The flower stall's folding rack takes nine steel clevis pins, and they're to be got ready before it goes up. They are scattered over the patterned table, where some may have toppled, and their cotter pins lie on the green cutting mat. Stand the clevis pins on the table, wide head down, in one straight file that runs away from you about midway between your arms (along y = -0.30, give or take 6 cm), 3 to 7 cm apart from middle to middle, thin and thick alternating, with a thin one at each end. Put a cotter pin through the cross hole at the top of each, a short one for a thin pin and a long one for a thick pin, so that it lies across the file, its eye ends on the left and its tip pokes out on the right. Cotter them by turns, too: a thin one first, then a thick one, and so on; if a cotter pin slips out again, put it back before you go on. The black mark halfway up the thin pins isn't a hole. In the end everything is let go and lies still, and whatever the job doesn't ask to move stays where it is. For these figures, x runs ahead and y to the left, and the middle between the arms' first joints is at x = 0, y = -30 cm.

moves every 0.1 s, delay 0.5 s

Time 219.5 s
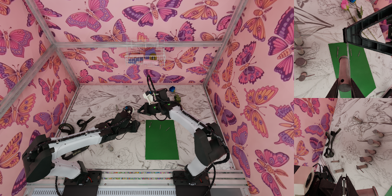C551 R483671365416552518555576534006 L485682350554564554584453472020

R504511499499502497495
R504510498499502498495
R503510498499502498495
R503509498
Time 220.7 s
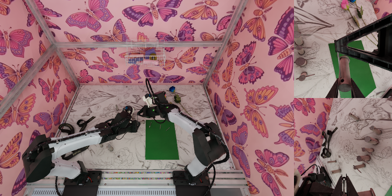C551 R483677363419555519558575532006 L485682350554564554584453472020

R502496495
R502497495
R501496495
R501497495
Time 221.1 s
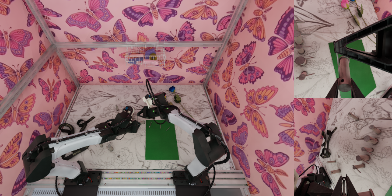C551 R483678363419555519558575532006 L485682349554565553584453472020

R501498496
R501500497
R500502498
R500503498
R500503498
R500502498
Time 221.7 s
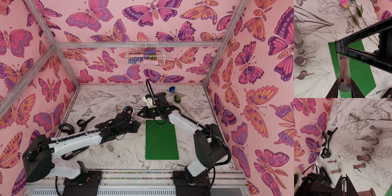C551 R483676362418554520558575533006 L486682349555565553584453472020

R500502499
hold
hold
hold
hold
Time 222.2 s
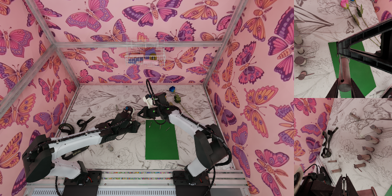C551 R483676362418554519558575532006 L486682349554565553584453472020

R501501500502499500495 L500500500502502501490
R501500499503498500495 L499501499503503503490
R501500498505496499495 L499501499504505504490
R500499498507496499495 L499501500504505505490
R500499498508495498495 L498501500505505505490
R500499498509495498495 L499501499505506505490
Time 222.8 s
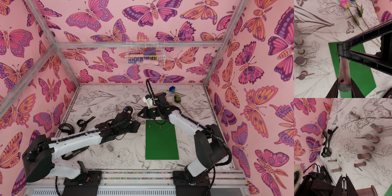C551 R483676361418554519557575532006 L485682349554565553584453472020

R499499498510495498495 L499501499505506505490
R500499498510495498495 L499501500505506505490
R500499497510496498495 L499501499505506505490
R499498498510496498495 L499500499505506505490
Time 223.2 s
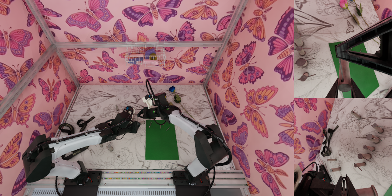C551 R483676361418554518556574537006 L485683349554565553584458466020

R499498499510496498495 L499501499505506505490
R499497500511496498495 L499501499505507505490
R500499498509497498495 L499501499504505503490
R501501496507499499495 L499501498502504502490
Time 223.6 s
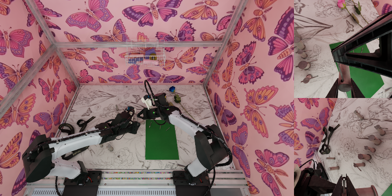C551 R482676359417554517555571544006 L485683349554565553584463460020

R501502495505500499495 L499501498
R501501497505501500495 L500500498
R500498501506501500495
R500498501506501501495 L500500498
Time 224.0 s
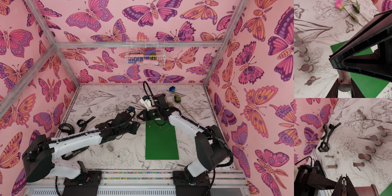C551 R482677358418554516554567551006 L485683349553565554584470454020

R500499501506502501495 L500500498
R500499500505502501495
R500498501504501501495
R499498502503501500495
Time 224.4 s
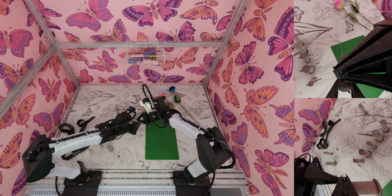C551 R483679354418555515554566552006 L485683349553565554583471453020

R499498503 L498499501
R499498503
R499498503
R500498503
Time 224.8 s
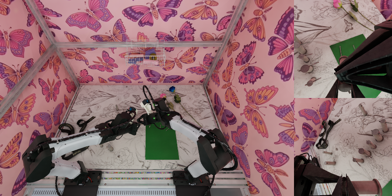C551 R483679353418555517554565553006 L485683349554565553582471452020

R500499503
R500499502
R500499502
hold
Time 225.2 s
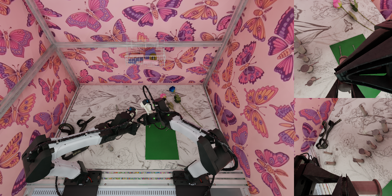C551 R483679353418554517554565554006 L485683349554565553582470452020

hold
hold
hold
R501500501500501500514
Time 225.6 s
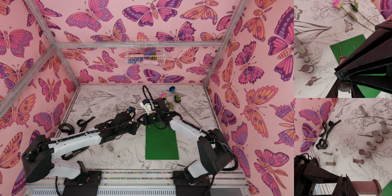C551 R483679354418554518554564554006 L485683349554565553582470452020

R501500501500501500513
R501500501500500501511
R499499498
R499498498
R499498497
R513493497497499499500
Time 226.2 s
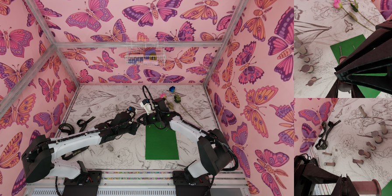C551 R483679355419555520556563554018 L485683349554565553583470452020

R527488497495500497500
R526488496496500497500
R523496502493503492500 L501502499
R518506505490504488500 L501502499
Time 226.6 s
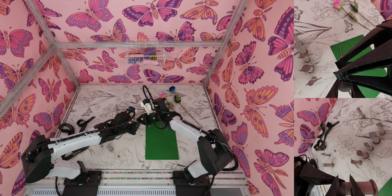C551 R483679355419555520556563554018 L485683349554565553583470452020

R519516509487506484500 L499502496493496499490
R524526512485509480500 L496503494487491498490
R528533512484511478500 L494503492481487498490
R529533511484512477500 L493501491478485498490
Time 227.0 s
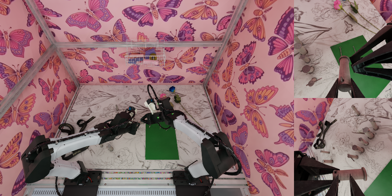C551 R491678354421558519559564549018 L485682349554564554583471452020

R530531511485512477500 L492502490477483498490
R530530512486513477500 L491507487476483499490
R531530512486515476500 L489512485474482501490
R532531511486516476500 L488514484474482502490
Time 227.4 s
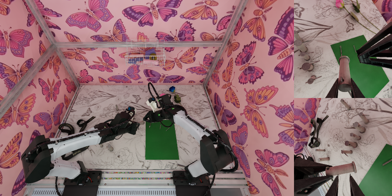C551 R495682356430570515570561538018 L484683349552567552585466460020

R533530511487516476500 L488513484474481502490
R534530511487517475500 L488512483474481502490
R534529511488517475500 L487512482474480503490
R534528510489517475500 L487512482474480504490
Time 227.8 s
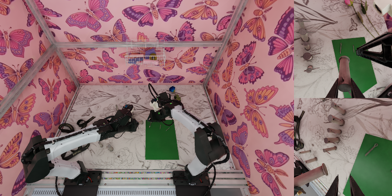C551 R502690359446584511583550523018 L483680348548573549588456481020

R535528509490518474500 L486512481475479505490
R536528509490518474500 L485512480476478507490
R534530509491517476500 L483513479478477510490
R532531507492515477500 L482513478480477512490
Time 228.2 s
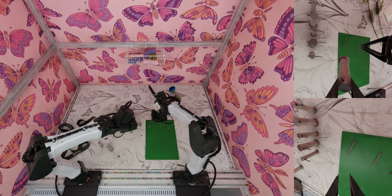C551 R509699363465594507594534506018 L481680346541581542588452506020

R525530503494511483500 L481513478481476514490
R519528502496507487500 L478512479482475515490
R514518501498505491500 L477511480481475515490
R512513500498504493500 L475511479481475515490
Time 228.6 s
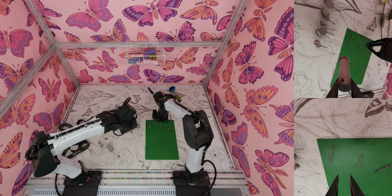C551 R516707366485599503598515490018 L479680344533588535584455532020

R511511497497503493500 L474511478480475515490
R511510496496502494500 L474511477479475515490
R511510495496502494500 L474511475479475513490
R511510495496502494500 L474512474478475512490
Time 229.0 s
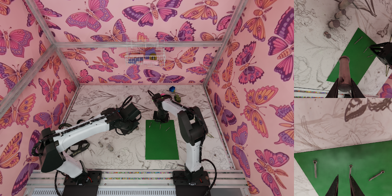C551 R519713368495600501598506483018 L479680342522593529576465555020

R510509495496502494500 L473515473477475510490
R508506495497501496500 L474517474477475509490
R505502496498501497500 L476529480480480509490
R503499498 L479541485483486509490
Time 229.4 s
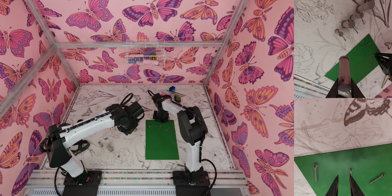C551 R520714368495600502598505482018 L477680340512597522562475574020

R501499498 L481546486485491509490
L483549491486494509490
L487544495489496508490
L488538496490497507490
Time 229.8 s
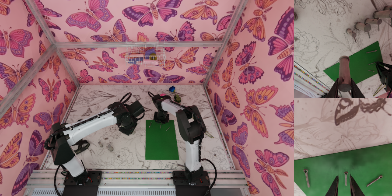C551 R522716367500600499598500481018 L475682339509599513544484588020

L488533495490499507490
L486529494490499507490
L485525493490500508490
L483524490489501508490
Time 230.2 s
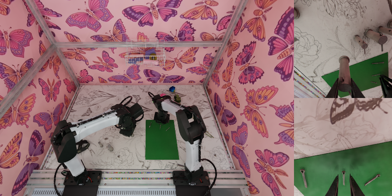C551 R522716367501600499598499480018 L473694340507599509538490592020

L483522488489501509490
L482519488489501509490
L482518488488502509490
L482517489488502509490
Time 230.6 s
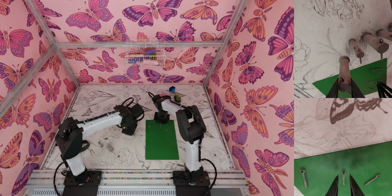C551 R522716367501600499598499480018 L474699345508599510535488593020

L484515489489502509490
L486512487489501508490
L488508485490501507490
L487507484490501507490
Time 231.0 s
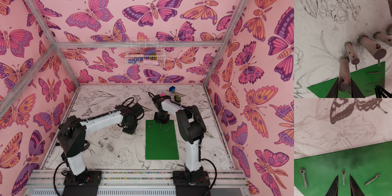C551 R522716367501600499598499480018 L474702347508599510535488593020

L486508483490501507490
L486508483490501507490
L486508483490501507490
L486507483490501507490
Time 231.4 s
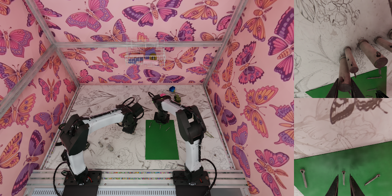C551 R522716367501600499598499480018 L474704349507599509536489593020

L486506484491501507490
L488503487493501506490
L490500490495500505490
L493500493496500503490
L495500495498500502490
L497501497
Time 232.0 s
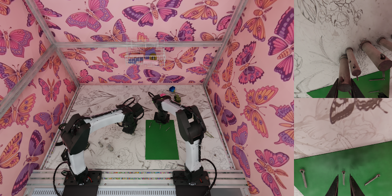C551 R522716367501600499598499480018 L472706347504600505537494593020

L499501499
hold
hold
R500502501 L499504499499500501490
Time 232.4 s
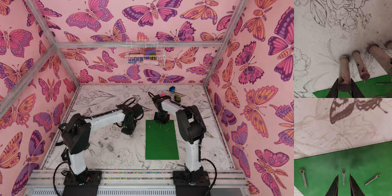C551 R522716367501600499598499480018 L470706345501600501537499593020

R500505502500499501500 L499507498
R500507501 L499507498
R500507501 L499505499
R501506501 L499504499499500501514
R501505501 L499504499499500501513
R501504501 L499504499499500501512
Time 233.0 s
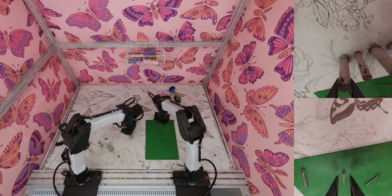C551 R522717367500600499598499480018 L470706345500600500537500593020

R502504500 L499503499
R502504500 L499503499
R501504500 L499502499
R501504499 L501487501503500497500
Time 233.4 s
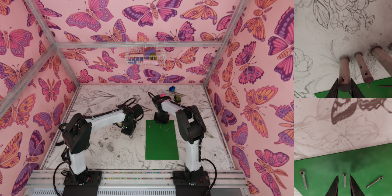C551 R522717367500600500598500480018 L470706345500600500537500593032

R500504499 L503471503507500493500
R500504499 L504459504510500490500
R500503499 L503446507512500488500
R500502499 L500442508512500488500
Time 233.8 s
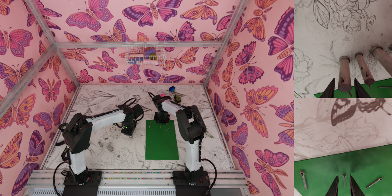C551 R522717367499600500598501480018 L470707345499600499537501593032

L498449508510500490500
R500501500 L491464519506500494500
R500502500 L485477529503501497500
R500503500 L480485537501501500500
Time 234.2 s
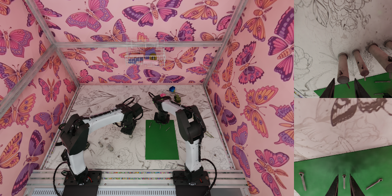C551 R522718367500600499598500481018 L471700346505600505537493593032

R500504500 L478493539499502502500
R500505499 L479498536498503503500
R500505499 L479498534497504503500
R500504500 L479496535498504502500
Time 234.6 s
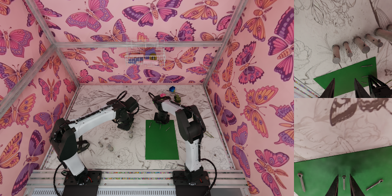C551 R522718367500600499598500481018 L468688351512599511535485593032

R500503500 L478495536498504502500
R500503500 L478496534498504503500
R500503500 L478497534497504503500
R500503500 L478499533497504503500
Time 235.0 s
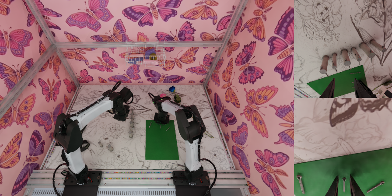C551 R522719367500600499598500481018 L461688364509599509534488593032

R500503500 L477500532497503503500
R500503500 L477507530496503504500
R500503500 L478513528496503504500
R500503500 L481517525496503503500
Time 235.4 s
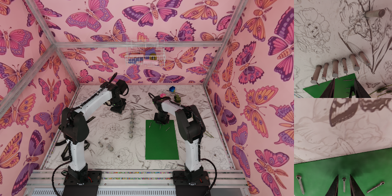C551 R522719367500600499598500481018 L454687377507600507535491593032

R500503500 L485513515497503503500
R500503500 L488510512499502503500
R500503500 L490507511501502502500
R500503500 L491507514502502502500
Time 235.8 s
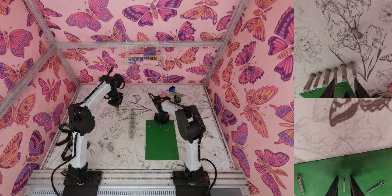C551 R522719367500600499598500481018 L447690390505600504536494593032

R500503500 L491508514502501502500
R500503500 L491508514502501502500
R500503500 L492506511502500502500
R500503500 L493504511503501502500
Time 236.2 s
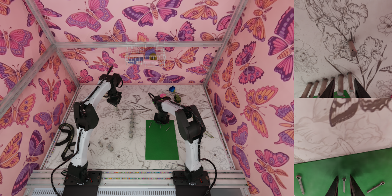C551 R522719367500600499598500481018 L443695394503600501537498593032

R500503500 L493503510503500502500
R500503500 L494504512503500502500
R500503500 L494504513503500502500
R500503500 L495503511503500502500
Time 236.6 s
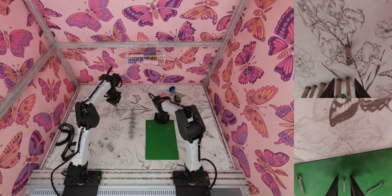C551 R522719367500600499598500481018 L441698397503600500538499593032

R500503500 L495501506502500502500
R500503500 L496498504
R500503500 L496498504
R500503500 L497498504
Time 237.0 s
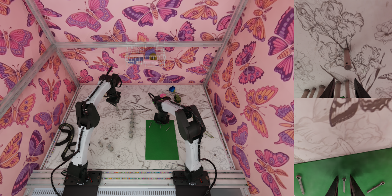C551 R522719367500600499598500481018 L440700399503600501538498593032

R500503500 L496498504
R500503500 L497498504
R500503500 L498498503
R500503500 L499499503
R500503500
R500503500
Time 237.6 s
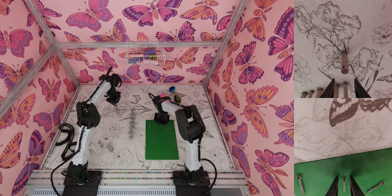C551 R522719367500600499598500481018 L440700400502600501538498593032

R500503500
R500503500
R500503500
R500503500
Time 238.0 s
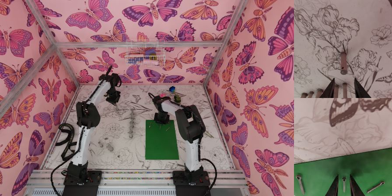C551 R522719367500600499598500481018 L439700401501600503538497593032

R500503500
R500503500
R500503500
R500503500 L501508499499494500500
R500504500 L501517499497488500500
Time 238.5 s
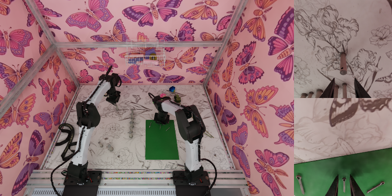C551 R522719367500600499598500481018 L439700401501600502538497593032

R500504500 L501523498497489500500
R500504500 L501526497497492500500
R500504500 L500519497497495500500
R500504500 L501508500500496500500
R500504500 L502501501501497499500
R500504500 L501501500500497499500
R500504500 L501501498
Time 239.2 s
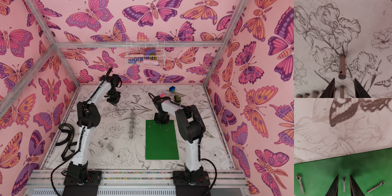C551 R522719367500600499598500481018 L439705400500600500532500595032

R500504500 L500501497
R500504500 L501501497
R500504500 L501501497
R500504500500500499482 L501500497499499500468
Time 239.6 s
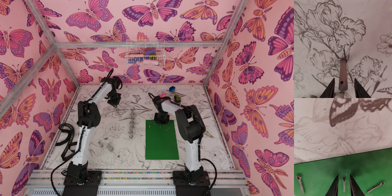C551 R522719367500600499598500481018 L439707401500600501531499595032

R500504500500500500482 L501499498500500500468
R500504499500500500494 L501498499500500500487
R500504499 L501498499500500500487
R500504499 L501498499500500500487
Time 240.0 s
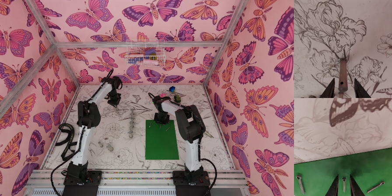C551 R522719367500600499598500481018 L439708401500600500529500596032

R500504499
R500490498 L503477497503502499490
R500476498 L504455495505504497490
R496469498500499503497 L509443489506508496490
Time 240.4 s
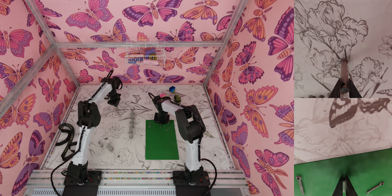C551 R522719367500600500598500481005 L439708401500600500528500596014

R493463498501497506497 L513433485508512494490
R489459501503496509497 L517431483509516494490
R487456503506496511497 L521435480510518494490
R485454505507496512497 L522444477509519494490
R485455505508496513497 L520452478509518494490
R484455504508495514497 L522455478511520493490
R482454504508494516497 L524456478514522493490
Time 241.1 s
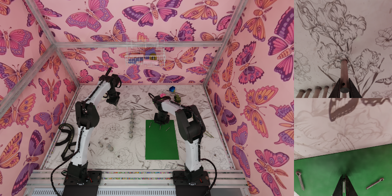C551 R522718366498600496598501483005 L441695398504600504533495594014

R486459504507495513497 L520465487513518494490
R484460503508495514497 L524470489516519493490
R483459502509494515497 L526477491519520492490
R480455502510493517497 L528483485520523493490
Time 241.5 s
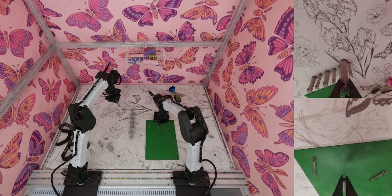C551 R518712366489599498598511486005 L446682390510599508547489587014

R479452501510493518497 L534479487524524491490
R479453502511493519497 L536476491527524490490
R479454501511493519497 L536477493528524491490
R479454500511493519497 L536477494528524491490
